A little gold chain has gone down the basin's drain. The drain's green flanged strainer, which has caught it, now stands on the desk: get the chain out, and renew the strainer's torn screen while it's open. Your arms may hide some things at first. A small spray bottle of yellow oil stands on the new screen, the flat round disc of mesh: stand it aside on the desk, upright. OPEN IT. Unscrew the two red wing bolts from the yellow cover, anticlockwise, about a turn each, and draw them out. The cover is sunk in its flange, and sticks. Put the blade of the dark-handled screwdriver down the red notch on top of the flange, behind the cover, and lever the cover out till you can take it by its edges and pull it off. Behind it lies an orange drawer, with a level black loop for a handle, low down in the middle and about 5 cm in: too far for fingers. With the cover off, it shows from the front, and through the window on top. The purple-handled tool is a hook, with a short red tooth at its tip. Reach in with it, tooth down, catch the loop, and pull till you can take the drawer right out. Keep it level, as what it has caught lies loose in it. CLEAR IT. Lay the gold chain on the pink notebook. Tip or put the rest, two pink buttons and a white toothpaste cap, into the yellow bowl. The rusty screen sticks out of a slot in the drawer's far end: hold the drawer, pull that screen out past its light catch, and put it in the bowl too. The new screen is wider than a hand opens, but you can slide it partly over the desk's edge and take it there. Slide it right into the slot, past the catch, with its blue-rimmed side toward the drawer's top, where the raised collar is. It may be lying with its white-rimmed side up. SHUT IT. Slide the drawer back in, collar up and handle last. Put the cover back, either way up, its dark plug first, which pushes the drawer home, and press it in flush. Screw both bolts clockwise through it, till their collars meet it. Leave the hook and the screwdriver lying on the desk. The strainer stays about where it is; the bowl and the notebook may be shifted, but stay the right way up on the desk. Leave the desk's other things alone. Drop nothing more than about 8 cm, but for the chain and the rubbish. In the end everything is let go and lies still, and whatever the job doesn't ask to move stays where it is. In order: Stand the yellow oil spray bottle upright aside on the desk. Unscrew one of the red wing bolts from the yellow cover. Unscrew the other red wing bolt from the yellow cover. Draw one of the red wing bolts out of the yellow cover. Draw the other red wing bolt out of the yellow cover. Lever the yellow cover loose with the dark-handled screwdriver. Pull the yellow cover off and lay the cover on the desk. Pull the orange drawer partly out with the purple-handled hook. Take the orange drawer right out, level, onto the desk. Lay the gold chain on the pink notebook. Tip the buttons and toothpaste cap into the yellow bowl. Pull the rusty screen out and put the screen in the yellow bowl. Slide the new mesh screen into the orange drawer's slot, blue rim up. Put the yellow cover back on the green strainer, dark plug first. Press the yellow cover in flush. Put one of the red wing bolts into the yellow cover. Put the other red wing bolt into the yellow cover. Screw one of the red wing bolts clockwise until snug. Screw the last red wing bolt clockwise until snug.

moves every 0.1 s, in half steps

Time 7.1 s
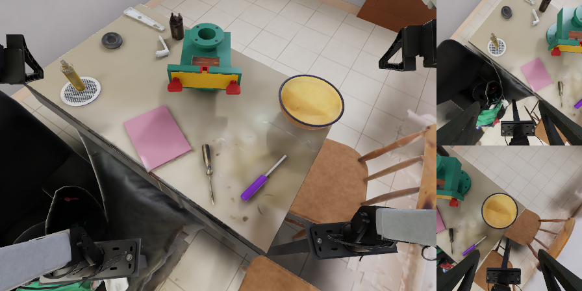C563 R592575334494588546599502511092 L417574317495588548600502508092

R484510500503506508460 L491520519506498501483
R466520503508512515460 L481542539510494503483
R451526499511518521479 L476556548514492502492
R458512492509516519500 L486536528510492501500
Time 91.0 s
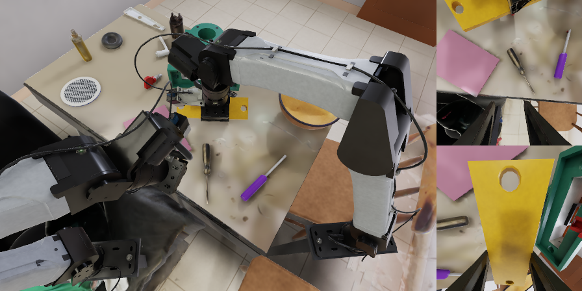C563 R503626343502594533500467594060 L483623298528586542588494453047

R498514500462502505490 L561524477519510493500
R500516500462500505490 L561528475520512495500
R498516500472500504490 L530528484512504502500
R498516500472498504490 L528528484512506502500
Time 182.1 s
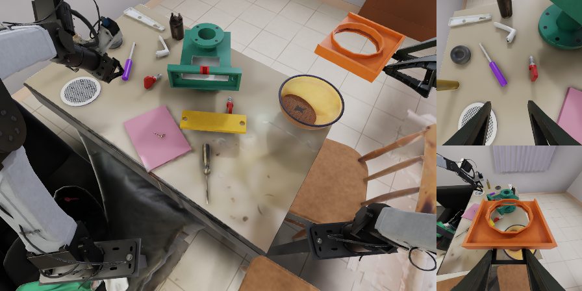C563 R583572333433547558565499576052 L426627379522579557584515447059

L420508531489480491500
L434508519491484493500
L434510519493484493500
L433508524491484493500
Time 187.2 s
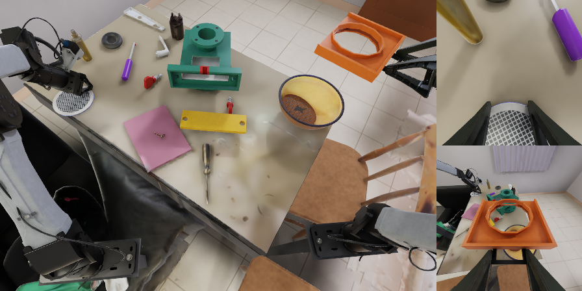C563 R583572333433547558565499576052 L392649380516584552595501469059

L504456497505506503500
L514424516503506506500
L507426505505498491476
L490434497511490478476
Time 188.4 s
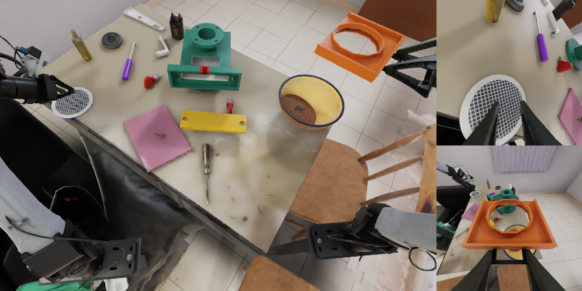C563 R583572333433547558565499576052 L389642365541572556589455493035

L498464460511480448500
L498466460511480450500
L498468458511482450500
L496470456511482450500
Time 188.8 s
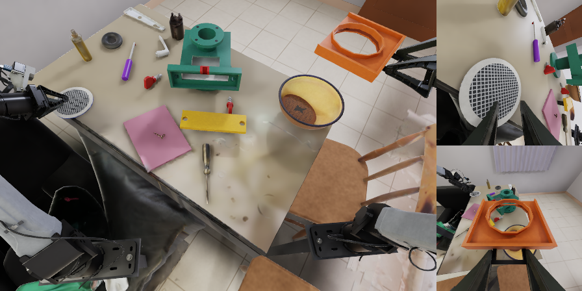C563 R583572333433547558565499576052 L387643357550561562575434504035

L492466455515480449500
L487464453517480449500
L485458450519480449500
L481454450521480449500
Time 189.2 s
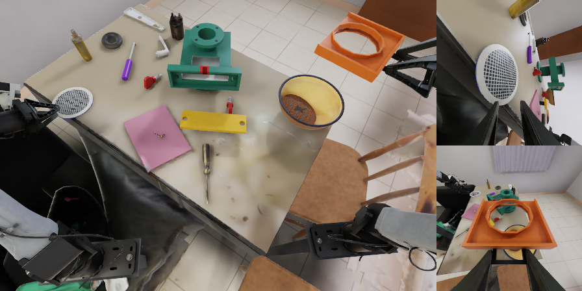C563 R583572333433547558565499576052 L384643348554546570555417512035

L483458452521480449500
L484464456521480449500
L493484467517482447500
L503502475513484448500
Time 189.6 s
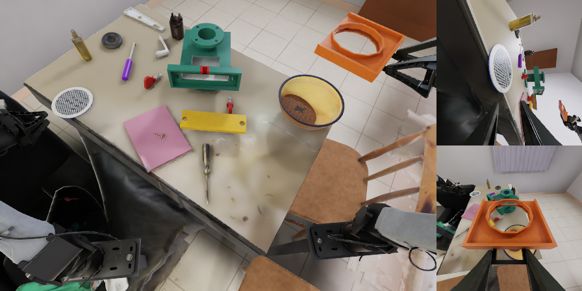C563 R583572333433547558565499576052 L380641342552529580535407510035

L510506484506490455500
L519518489498494458500
L515524494497496466500
L516528496494496469500
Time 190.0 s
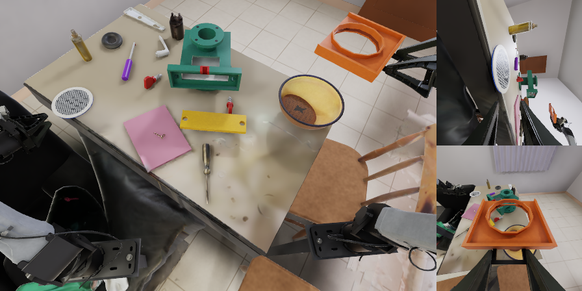C563 R583572333433547558565499576052 L381643342551521583523403510035

L519528493494498471500
L520526495494498475500
L518524496495500477500
L520526495495500477500
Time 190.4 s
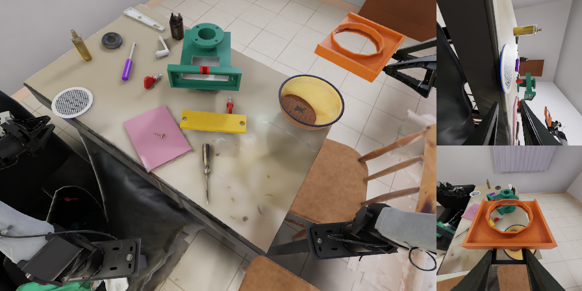C563 R583572333433547558565499576052 L381646342550519585516402513035

L518526496495500480500
L520520495496502482500
L520514495498502484500
L518510496501504490500
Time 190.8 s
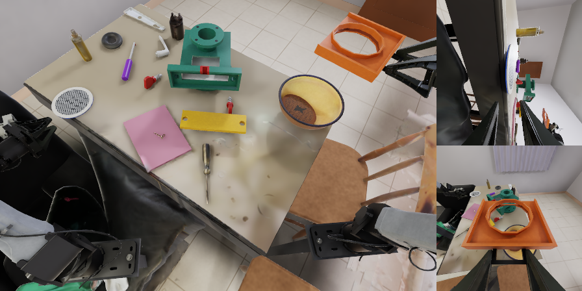C563 R583572333433547558565499576052 L381648342549519585512402515035

L518510496498504488500
L518510496501504490500
L516508498503504494500
L516508496501504494500
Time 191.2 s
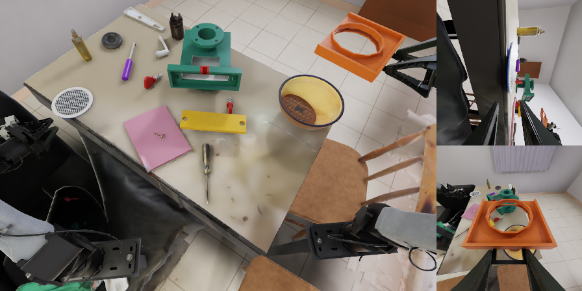C563 R583572333433547558565499576052 L382649341550518585509402515035

L512504496499504494500
L504500497
L498498502505502503500
L494496503505500505500
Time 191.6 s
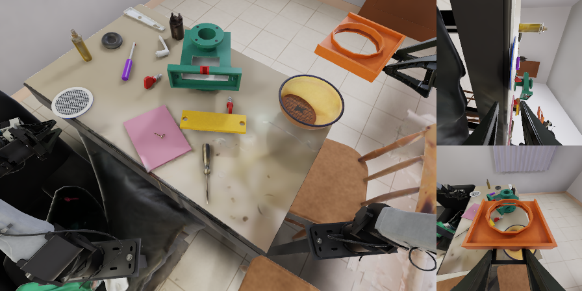C563 R583572333433547558565499576052 L384650341551516584507401515035

L495496505
L496498503
hold
hold
L502504518498498500500
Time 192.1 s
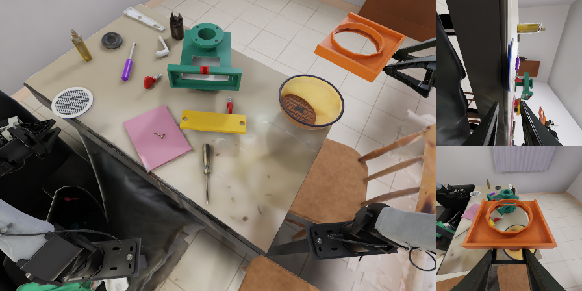C563 R583572333433547558565499576052 L383649341551516585510401513035

L505508536496496503500
L516514542491496495500
L522524541484494486500
L519524524484494484500
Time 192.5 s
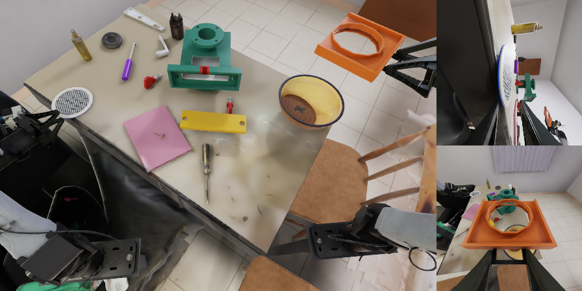C563 R583572333433547558565499576052 L385648349552515584514401509035

L516518510486496484500
L506514499490496487500
L502512498493496493500
L501512496493496495500
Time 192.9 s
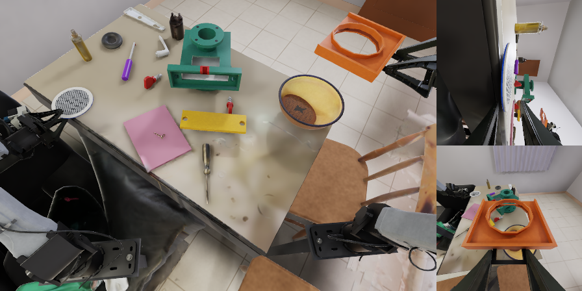C563 R583572333433547558565499576052 L386649350552515584509401512035

L501510496495496497500
L501510496496496499465
L501510496496496499465
L500510498496496499489
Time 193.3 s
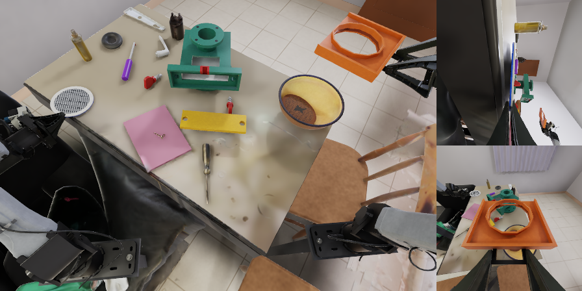C563 R583572333433547558565499576052 L386649350552514584508401512004

L500512498496496499500
L500512498496496501500
L498512500
L506482501502500512496
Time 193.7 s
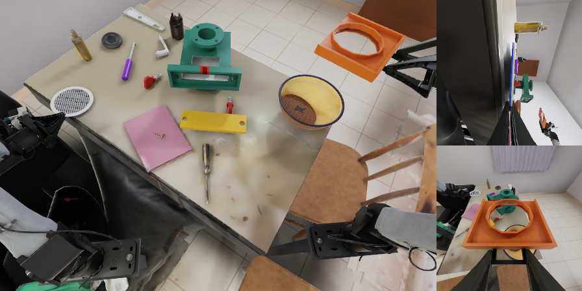C563 R583572333433547558565499576052 L387649350552514584508401512004

L514452502509502521496
L517434506516504528496
L524416513523508537496
L532398514530512544497
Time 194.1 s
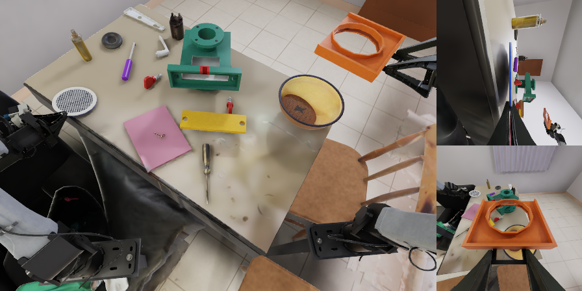C563 R583572333433547558565499576052 L391645349551518584516402512004

L522406513530510538497
L534408511534516540497
L549416507534520538497
L553422507533522534497
